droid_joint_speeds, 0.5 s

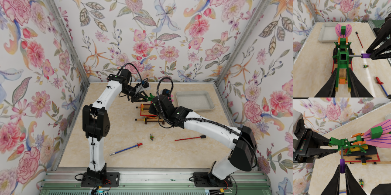R joints 52 92 78 -24 23 55, 336 17 234, 75 33 -58, -1 -87 -50, 10. L joints -15 119 112 -64 52 65, 404 57 217, -1 -82 -58, -100 0 1, 25. Camera -137 60 876, 64 -1 -77, 0 -100 1

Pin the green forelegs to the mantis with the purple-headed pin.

[-0.02, 0.02, 0.03, 0.00, -0.02, -0.01, 0.92, 0.00, 0.02, 0.02, -0.02, 0.00, 0.02, 0.85]
